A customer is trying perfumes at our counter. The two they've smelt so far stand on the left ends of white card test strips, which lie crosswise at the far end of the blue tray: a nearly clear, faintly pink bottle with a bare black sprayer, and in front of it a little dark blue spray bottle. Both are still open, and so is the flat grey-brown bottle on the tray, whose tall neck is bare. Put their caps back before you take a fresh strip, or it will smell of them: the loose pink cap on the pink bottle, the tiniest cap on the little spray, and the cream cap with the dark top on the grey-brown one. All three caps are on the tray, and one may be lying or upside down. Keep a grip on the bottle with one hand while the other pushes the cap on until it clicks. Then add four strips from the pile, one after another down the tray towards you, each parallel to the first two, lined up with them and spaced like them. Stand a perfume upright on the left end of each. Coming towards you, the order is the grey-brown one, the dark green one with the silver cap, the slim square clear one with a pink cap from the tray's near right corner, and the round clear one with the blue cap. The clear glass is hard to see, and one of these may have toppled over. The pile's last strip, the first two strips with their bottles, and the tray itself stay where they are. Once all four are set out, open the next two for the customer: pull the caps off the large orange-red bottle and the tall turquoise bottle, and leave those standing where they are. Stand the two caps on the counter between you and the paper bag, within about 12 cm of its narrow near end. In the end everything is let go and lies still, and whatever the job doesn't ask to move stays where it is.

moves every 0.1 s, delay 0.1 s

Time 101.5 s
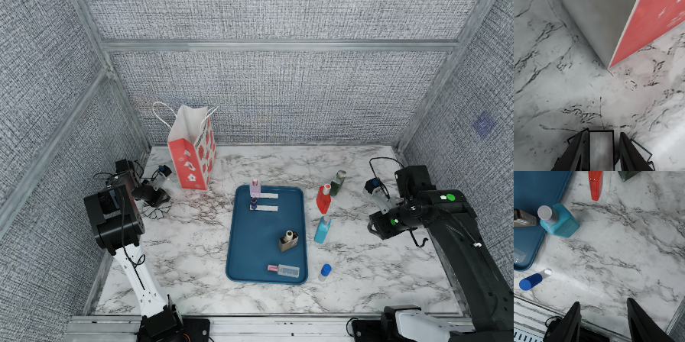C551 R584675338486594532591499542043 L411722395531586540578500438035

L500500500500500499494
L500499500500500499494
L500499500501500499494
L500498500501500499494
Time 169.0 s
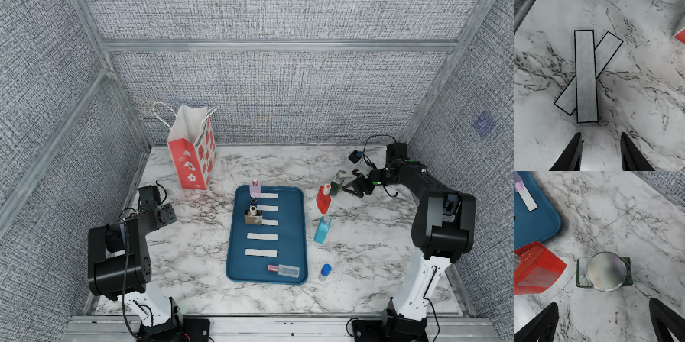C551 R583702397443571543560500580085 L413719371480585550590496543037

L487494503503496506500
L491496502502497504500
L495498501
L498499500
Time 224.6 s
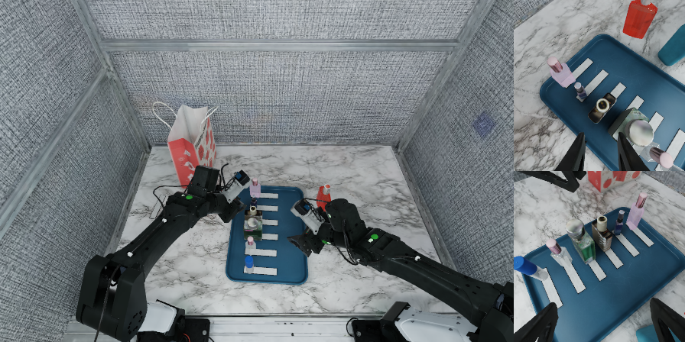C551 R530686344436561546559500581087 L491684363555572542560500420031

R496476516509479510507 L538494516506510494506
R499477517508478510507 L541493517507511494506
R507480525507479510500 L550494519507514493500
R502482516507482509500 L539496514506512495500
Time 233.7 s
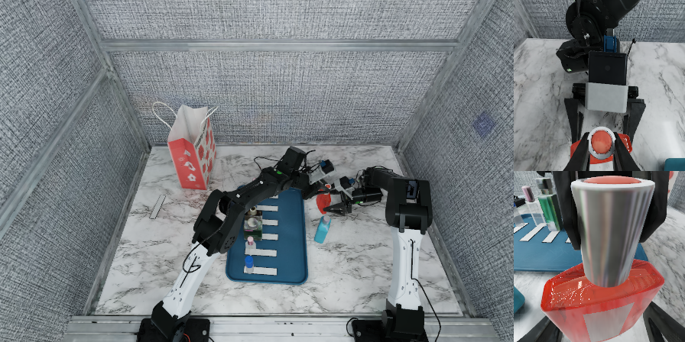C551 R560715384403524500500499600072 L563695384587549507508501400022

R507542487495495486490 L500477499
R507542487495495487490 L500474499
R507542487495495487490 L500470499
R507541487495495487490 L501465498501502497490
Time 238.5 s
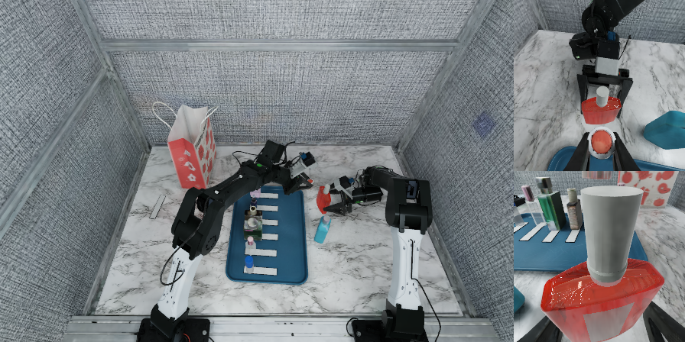C551 R560715384403525500500500600072 L545687383585551509513497401022

R499499499496500500521 L460479493509502494490
R499494500497501502500 L471478494509502494490
R498492502499501503500 L470481493508502494490
R498492502500501503500 L468483492508502495490
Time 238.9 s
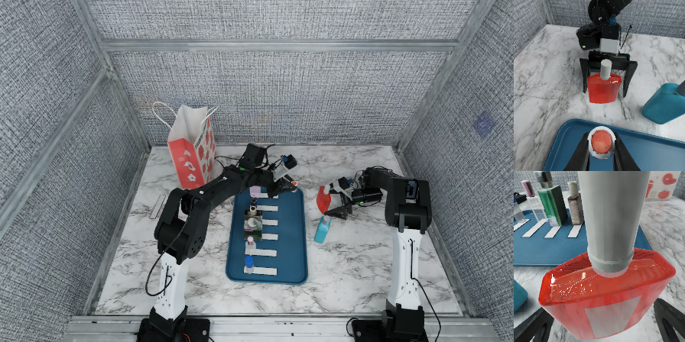C551 R560717383404528498499503600093 L533688383586550512515497401022

R499492503501501503500 L462486489507502495490
R499494502 L470483493507502495490
R499489502 L470483493507502496490
R499485502 L469486491507502496490
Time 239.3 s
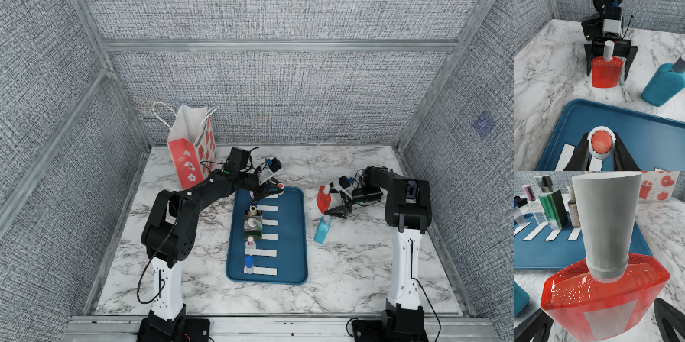C551 R560716383404526498499504600093 L521690382586549514518498402022

R499482502 L462490487506502496490
R499483502 L469489490506502496490
R499476502503500500500 L469489491506502496490
R500469502504500500500 L469490489506503496490
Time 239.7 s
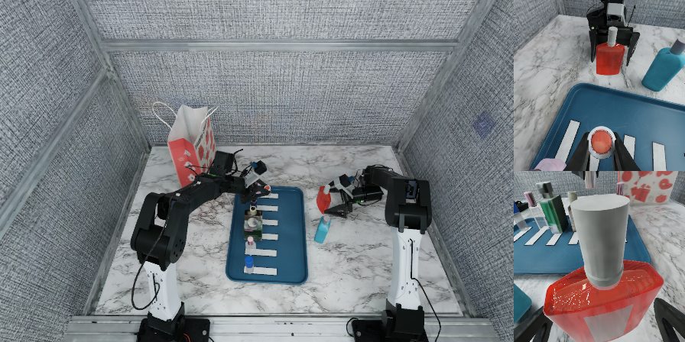C551 R560714383403525498500506600093 L509692381586549517520498402022

R500462503505500500500 L462493487505503497490
R500464503506500500500 L471491489504503497490
R500463502505500500500 L471494488503503497490
R500464500504500500500 L471498485502503497490
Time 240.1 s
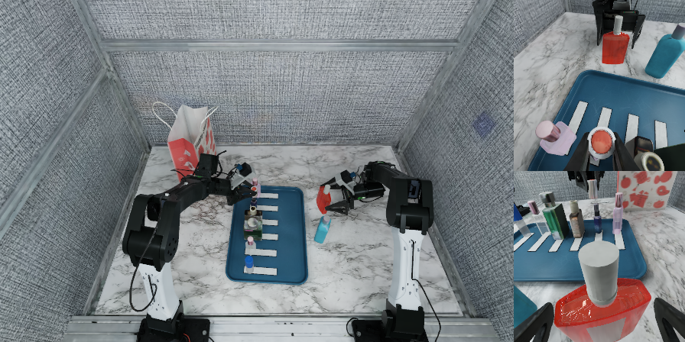C551 R560709384403525499500506600093 L498694381586548519523499403022

R500462499504500500500 L465503484501503497490
R500466499505500500500 L471499486501503497490
R502464497504501500500 L470497489503503497490
R504463495503503501500 L469498490503503497490
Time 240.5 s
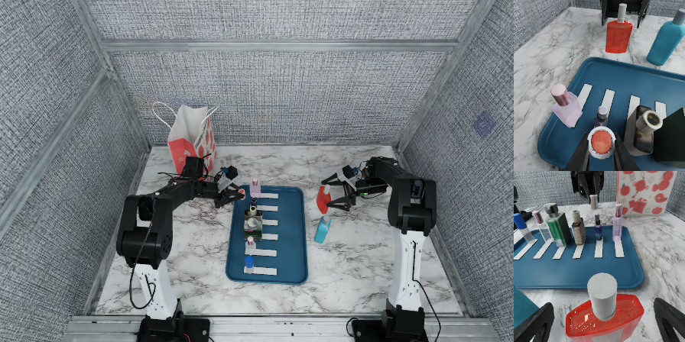C551 R560702384403525499500506600093 L487697381585548521524499403022

R506460493502504501500 L464500492502503497490
R511461487503507502495 L460503494501503496490
R514466483504509502495 L460506495501503496490
R516471482506510501500 L462508492500504496490
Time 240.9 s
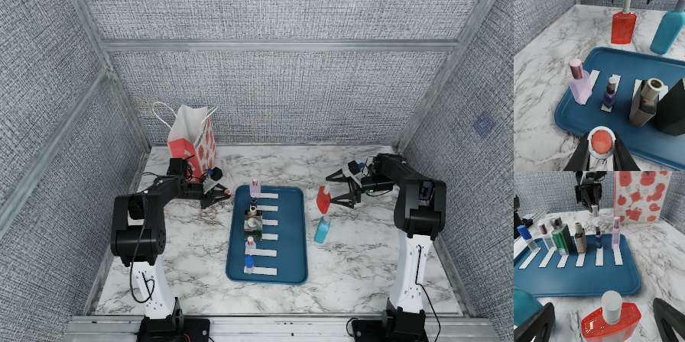C551 R562693381403524503505507600091 L474698382585548523526502403022

R512478492508507500500 L477504489500504496490
R510491489509507500493 L478502491500504496490
R509504482508508500493 L475502493499504495490
R511511472507510500500 L468503497499503495490
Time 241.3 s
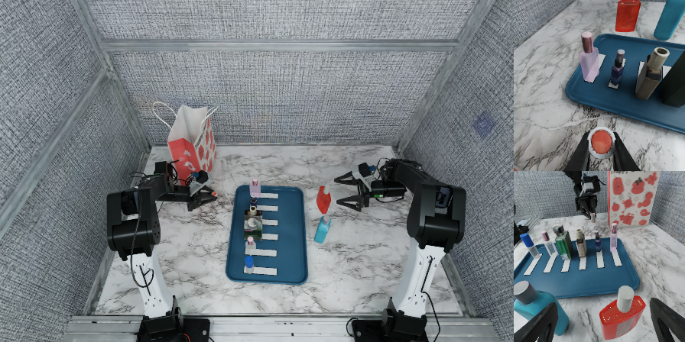C551 R566689375403522511513506599085 L463702382584548523525502403022

R511511477511510499495 L462506498498502495490
R509511482513510499495 L463507496497502496490
R507514484514510499500 L466506497497503496490
R505508492513507499500 L479502493497503496490
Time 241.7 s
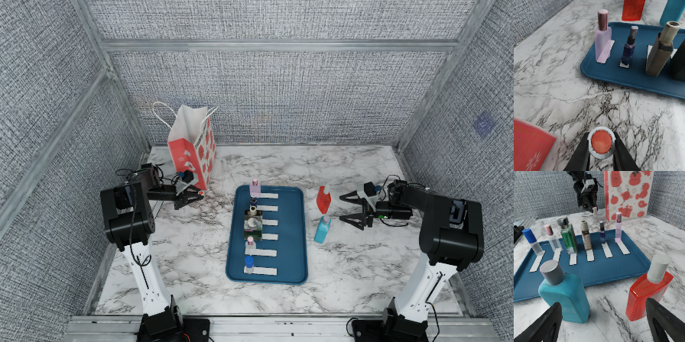C551 R568696363405522521524508597078 L449707386584548524526503403022

R504509494513507498500 L478502493496503496490
R503511493514508498500 L476504495496503496490
R502517484512509498500 L470506500496503497490
R500517486512509497500 L473511497495501497490
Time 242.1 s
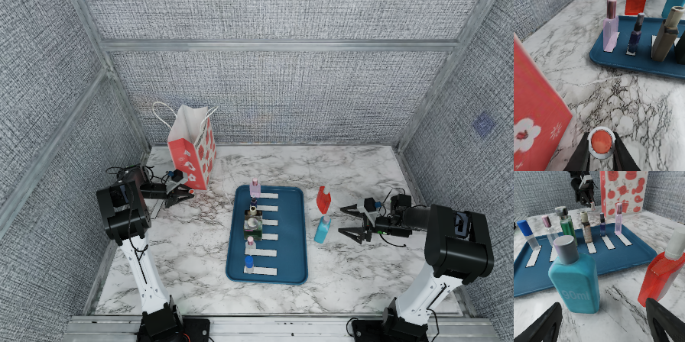C551 R568703356407521529531507595078 L439709390585547524524505403022

R499513492512508497500 L483511493495501497490
R498510496512507496500 L492509492495501497490
R498507499512506495500 L495506494496501498490
R500503504512505495500 L497504495497501498490
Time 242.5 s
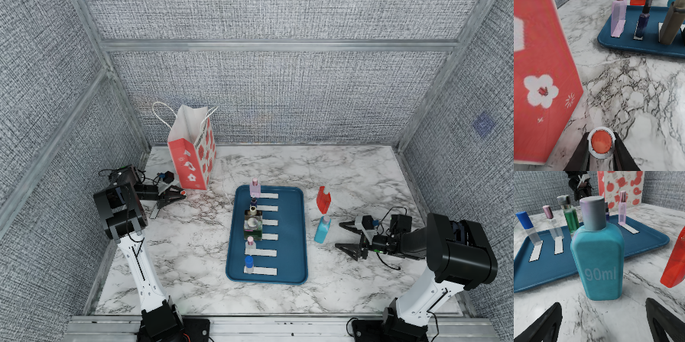C551 R567711348409520535538509592078 L431714392585548524525505403022

R496502507510503495500 L499504494496501498490
R493502508508502496500 L499504493496500497490
R491502507506502496500 L500505492496500497490
R492501506506502496500 L500505492496500497490
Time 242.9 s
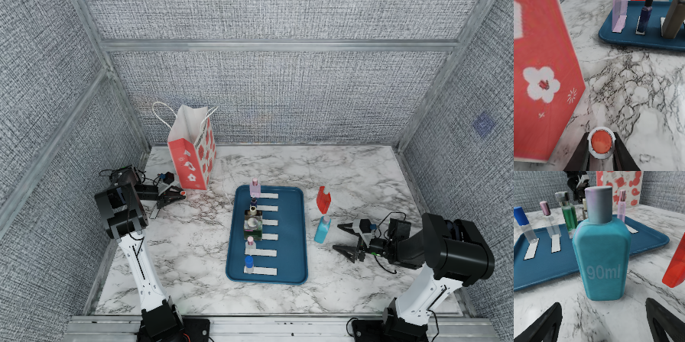C551 R565713347409519537539506592078 L431716392584548524524506403022

R493500507506503496500 L501505493496500497490
R495499506506503497500 L501504493496500497490
R498499505506503497500 L502504493496500497490
R500497506507503497500 L502504494497500497490
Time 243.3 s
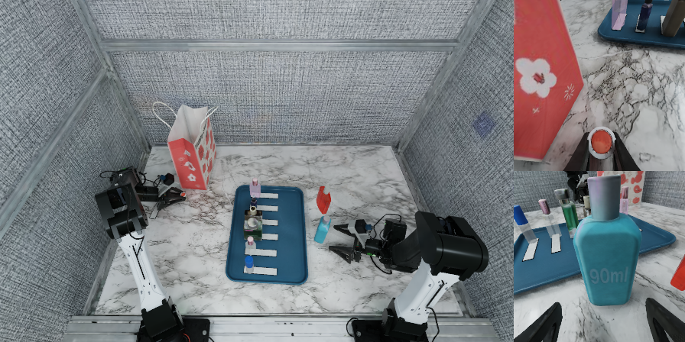C551 R562714347409520537539507592078 L430718392585548523524505403022

R500496506507502496500 L503503494497500497490
R500497504507502496500 L504502495497500497490
R500498503506502497500 L503501494497500497490
R501497503506501497500 L504500494497500497490
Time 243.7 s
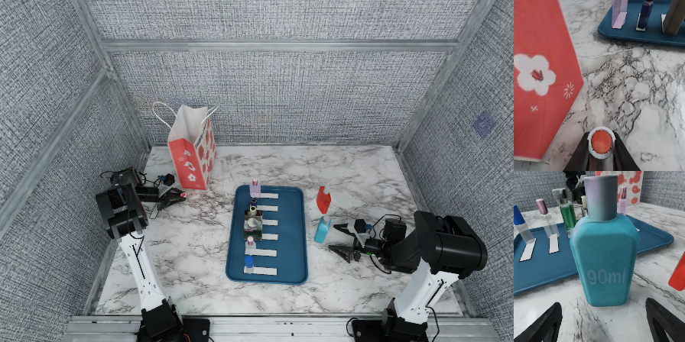C551 R562714348410520538540506591078 L430718392585548523524505403022

R501496504506501498500 L504500493497500497490
R500496504505500498500 L504500493497500497490
R500497503504500499500 L504500494497500497490
R500498501 L503499495497500498490
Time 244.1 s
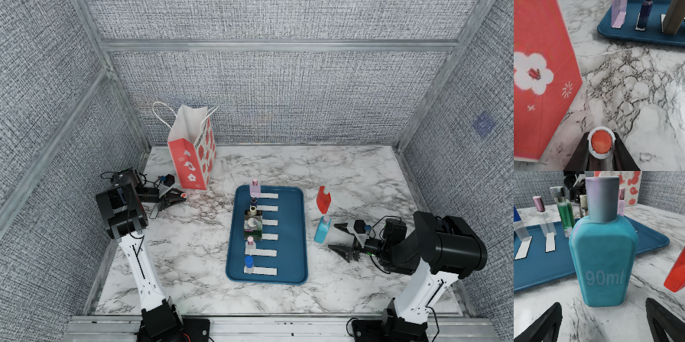C551 R562714349411521540541502591078 L431719392585548523524504403022

L503499495497500498490
L503499495497500498490
L502499496498500498490
L501499498
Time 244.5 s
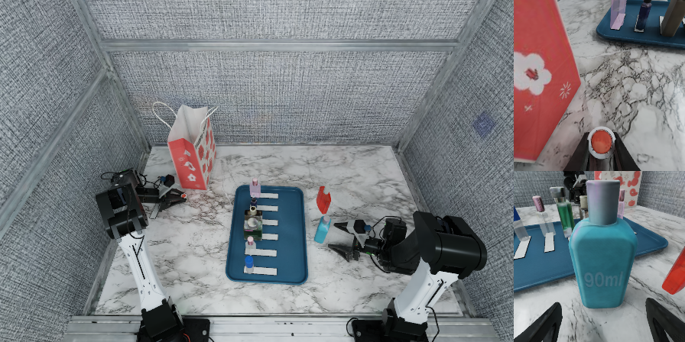C551 R562713349411520540541500591078 L431719391585547523524503403022

hold
hold
L499500502
L499500502
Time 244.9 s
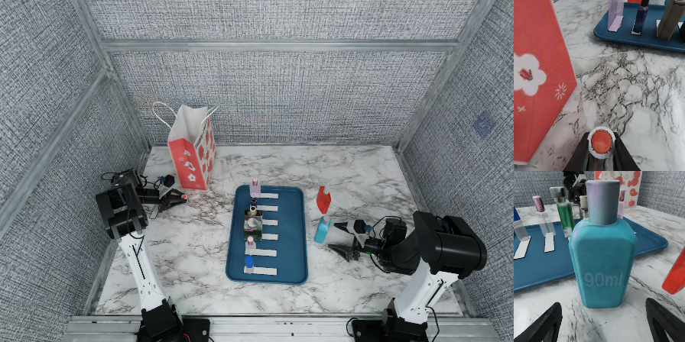C551 R562713349411520540541500591078 L431719390586546522524501403022

L499500502
L499500502
L499500502
L499500502
L499500502
L499500502
L499500502
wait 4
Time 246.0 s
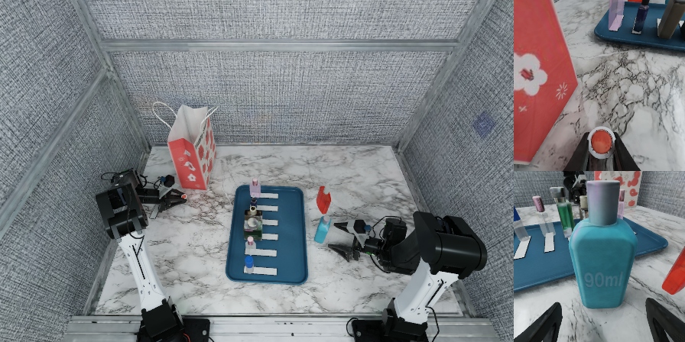C551 R562713349411520540541500591078 L431719390586546522524502403022

L500499501500500500524
L500499501500500500524
L500499501500500500521
hold
hold
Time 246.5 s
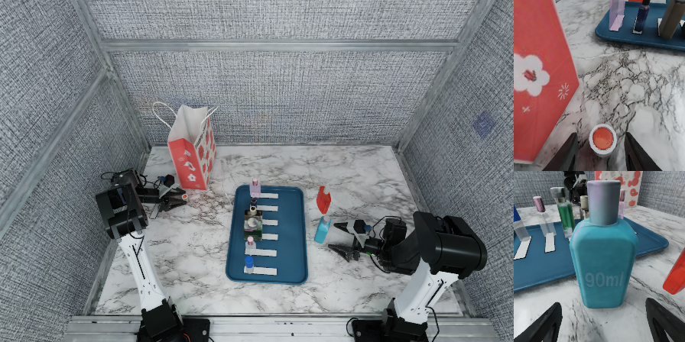C551 R562713349411520540541500591078 L431718391586546522524502403044

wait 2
L500489500
L500478500
L505467498
L511460494498499499500
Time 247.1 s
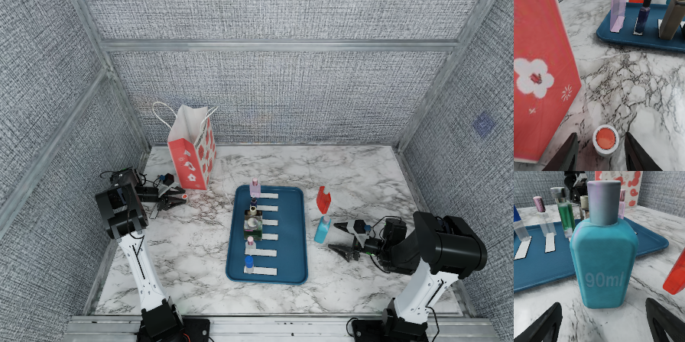C551 R562713349411520540541500591078 L431717391586547522524502403044

L523457495499496501500
L534455497501493503500
L529464502503494504500
L530469507505495505500
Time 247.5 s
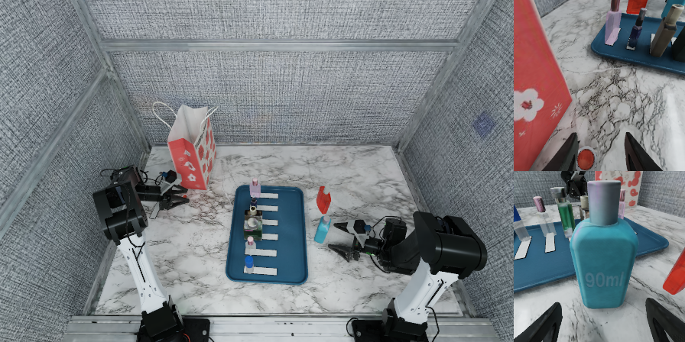C551 R562713349411520540541500591078 L437709388585548523527498404044

L528475506505494505500
L534477498503493505500
L524477502504494505500
L525474504505494506500
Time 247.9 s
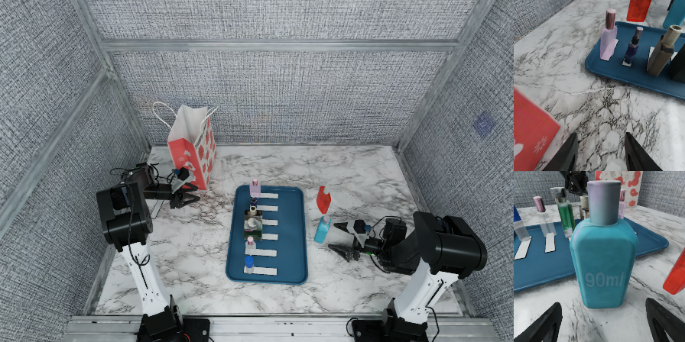C551 R562713349411520540541500591078 L447705386583549525530498405044

L526477503505493506500
L533479496502493506500
L527479500504494505500
L527479501505493505500
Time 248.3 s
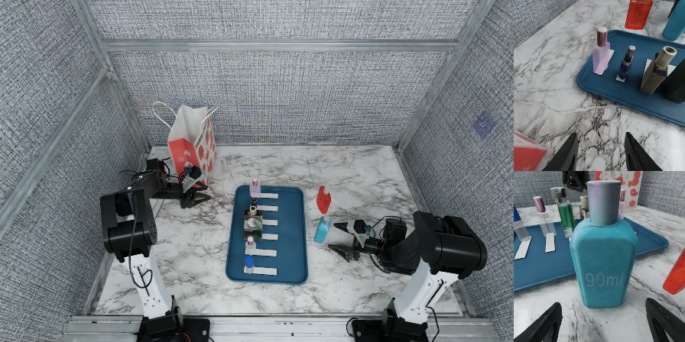C551 R562713349411520540541500591078 L459699383581552527533499405044

L527482499504492505500
L532482495503491506500
L526480500504493505500
L526480500505492505500
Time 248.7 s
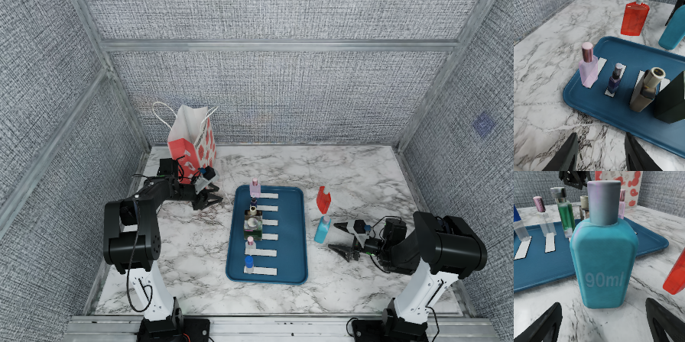C551 R562713349411520540541500591078 L470696379579554528535497406044

L526482499505491505500
L532483494504490505500
L526482498505492504500
L525480500506491504500
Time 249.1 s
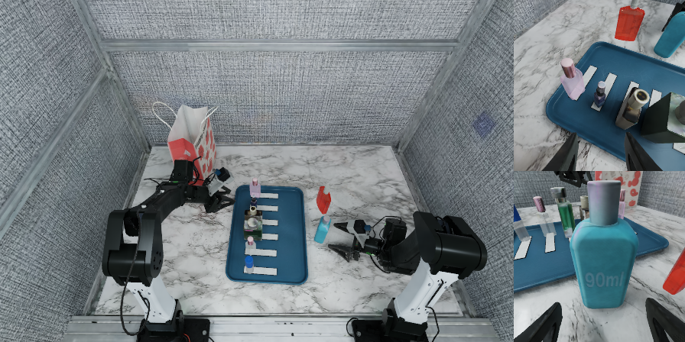C551 R562713349411520540541500591078 L481694375577557529538496407044

L525482500505489504500
L531482496505489504500
L525481498506491503500
L523480500507490502500
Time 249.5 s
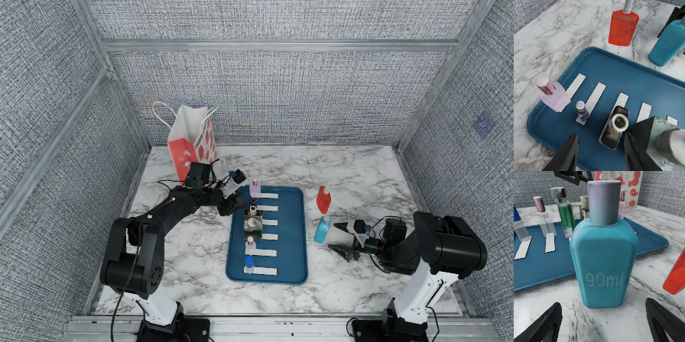C551 R562713349411520540541500591078 L492692371574561530540496409044

L525482500506489502500
L531481497506489502500
L525481499507491501500
L523478501508490500500
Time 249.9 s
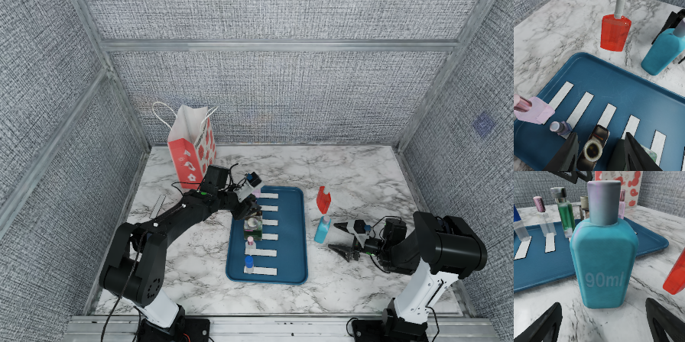C551 R562713349411520540541500591078 L503691366571564531543496410044

L525476503508489500500
L532474501508488500500
L529472502509490499500
L528472504509489499500
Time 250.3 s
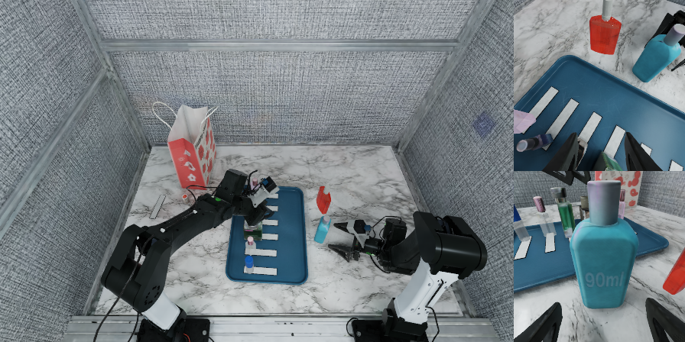C551 R562713349411520540541500591078 L513691361567567531546496411044

L529474504508489499500
L534478501507489500500
L528482501506490499500
L526487501505490500500
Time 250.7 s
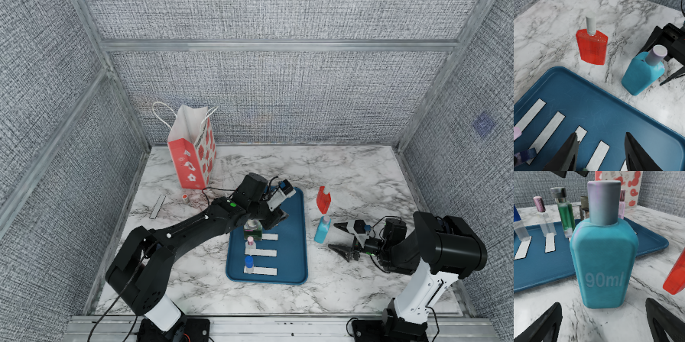C551 R562713349411520540541500591078 L522688358565568534548498412044

L527488500504489500500
L534484498504490500500
L531483497505491499500
L529484498505491498500
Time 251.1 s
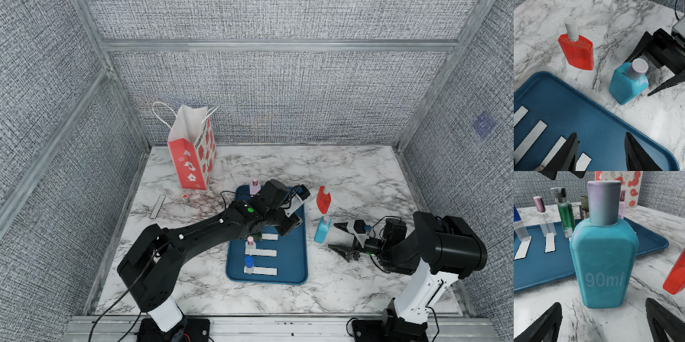C551 R562713349411520540541500591078 L534688352562570535550498413044

L526486500505491498500
L527486500505492498500
L526485500505493498500
L521484503505493497500
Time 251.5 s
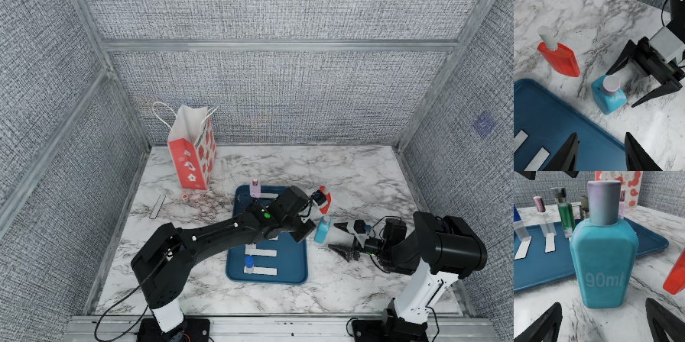C551 R562713349411520540541500591078 L543688348560572535551499414044

L513484507505493497500
L510488510505493496500
L509490512506494496500
L511491512506495496500
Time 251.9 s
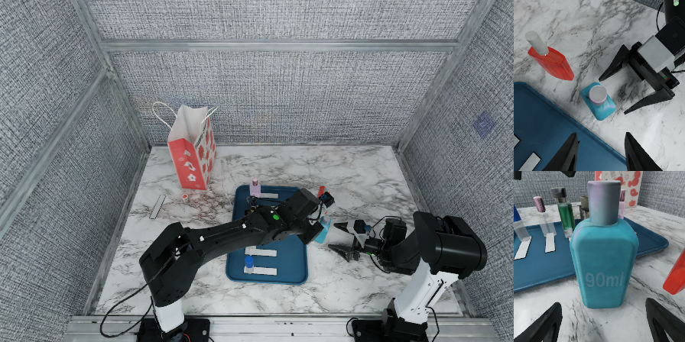C551 R562713349411520540541500591078 L547688346559572535552499415044

L513489512506496495500
L514485512507496494500
L515484512507496494500
L515484512507496493500
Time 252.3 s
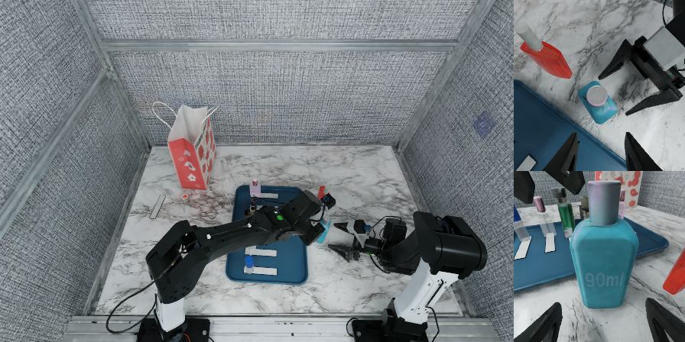C551 R562713349411520540541500591078 L549692347557574534553499415044

L513482512508496493500
L510481512508496493500
L509479512508496493500
L509480511508496493500
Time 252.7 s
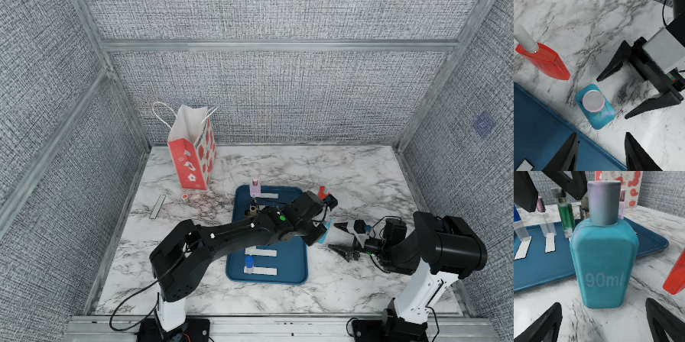C551 R562713349411520540541500591078 L550693347558574534552498415044

L509480511507496494500
L508480511507496494500
L508482510507496494500
L506486508505497495500
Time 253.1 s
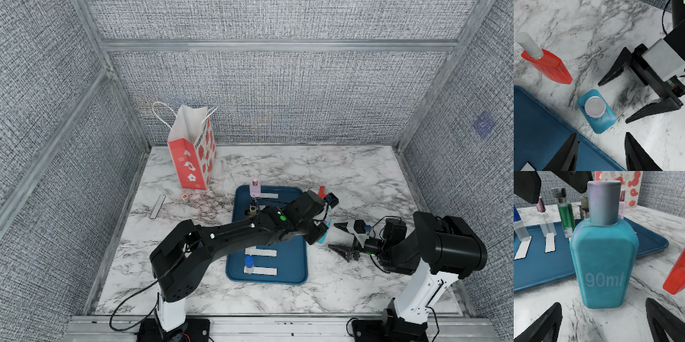C551 R562713349411520540541500591078 L551691348559572537554500416044

L503490505503498497500
L501493502
L500495501
L500497500
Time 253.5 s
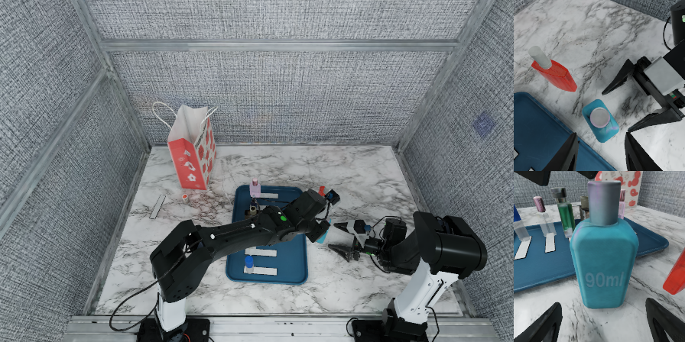C551 R562713349411520540541500591078 L552689350560569541556501417044

L500498499
L500498499
L500498499
hold
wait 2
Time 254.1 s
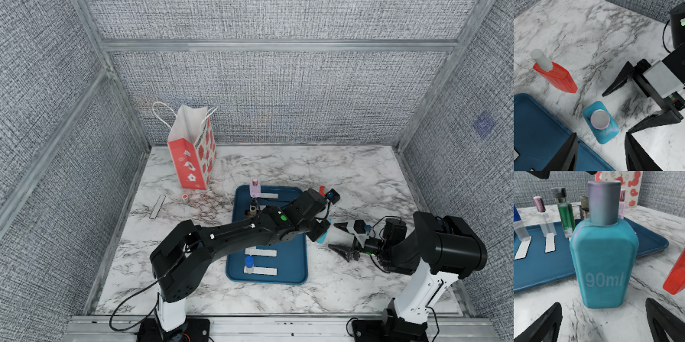C551 R562713349411520540541500591078 L552688350560569541556501417045

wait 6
R495501502501500501500 L503504501
R491502505501500503500 L506507504
R489503506501500503500 L508509505
R491503508501501503500 L509513506
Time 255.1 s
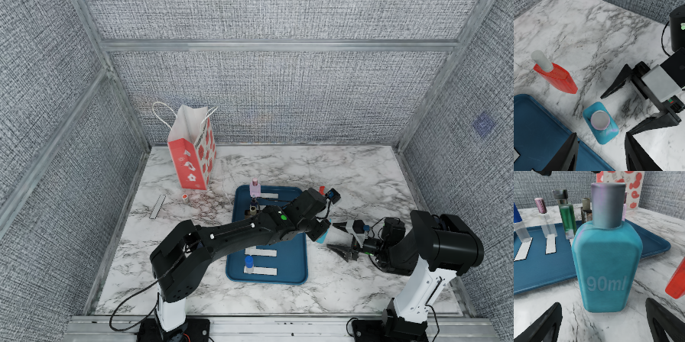C551 R561714349410519539540501592078 L553687350560568542556501417045

R495499509503502502500 L507517505
R496500509503502501500 L507520506
R495501508 L508519506
R494502508 L509518507
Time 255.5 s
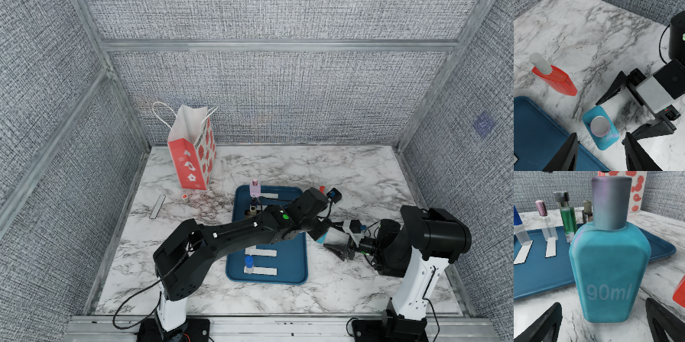C551 R558714350409516538539500592078 L554688351560568541556501417045

R494503508 L509517507
R497503508 L507514506
R500502508 L506513505
R501502507 L505511504
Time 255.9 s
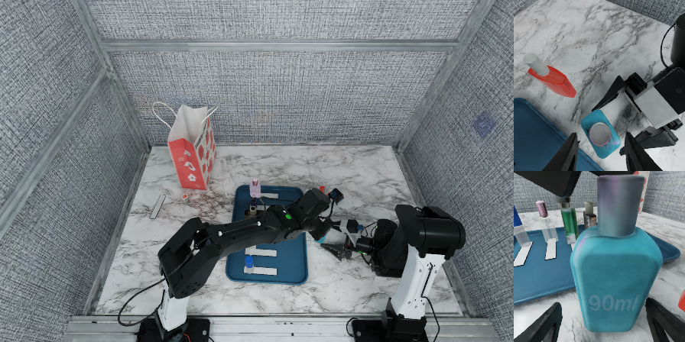C551 R556714350409515538538500592078 L555690352560569541556501417045

R501503507 L504512504
R501503507 L504513503
R501503506 L504513503
R501503505500502500460 L503511503500499500460
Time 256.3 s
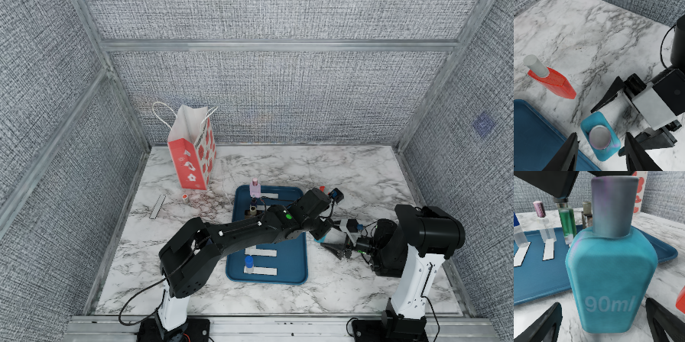C551 R556714351409515539539499592078 L556691352560568541556501417045

R501502502500501500460 L501506502500499500460
R500501501500501501460 L500501501501500500475
R500501501500500500460 L500501500500500500481
R500501501500500500460 L500501500500500500481
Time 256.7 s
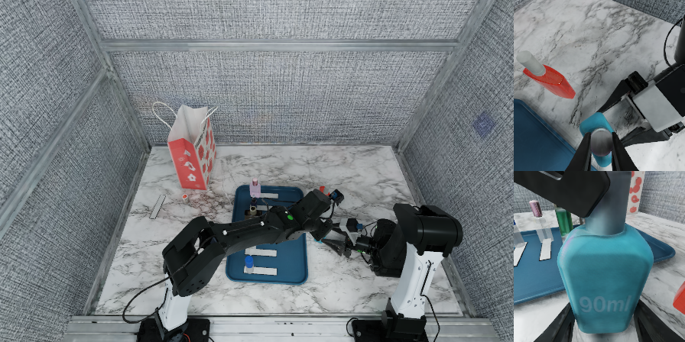C551 R556714352410515540540499591054 L557693353560569541556501417020

R500501500499500500460 L500501500500500500481
R500501500
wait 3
R501504499497501500490 L502495501501500498490
R501507499494502500490 L504489502502500496490
R501507499494502500490 L506483503503500494490
R501507498495502500490 L508476505504500493490
R501507498495501500490 L510471506505500491490
R501507498495501500490 L512466507507500490490
R501507498495501500490 L512467507506500490490
R501507498495501500490 L511467507506500490490
R502514496490503499490 L512467506506500490490
R502519495487504499490 L512467506506500490490
R502520495487504499490 L511467506506500490490
R503524493484505498490 L511467506506500490490
R503527492482506498490 L511467506506500490490
R504530491480506498490 L511468506506500490490
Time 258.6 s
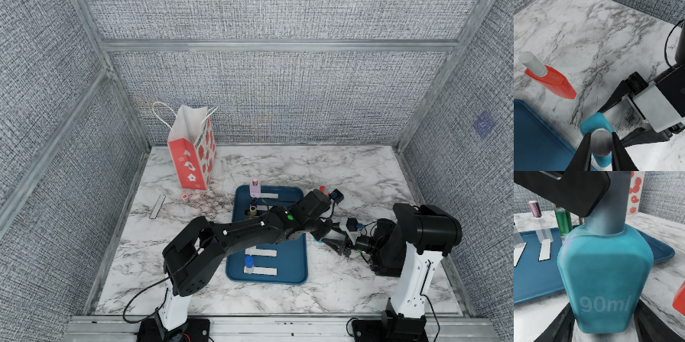C551 R556714352410515540540499592054 L557693353559568542557502418020

R504533490479507498490 L511468506506501490490
R505536489477507497490 L511469506506501491490
R505538488475508497490 L511470506506501491490
R505540487474508497490 L510470506506500491490
R505540487474508497490 L510471506506501491490
R505540488475508497490 L510471505506501491490
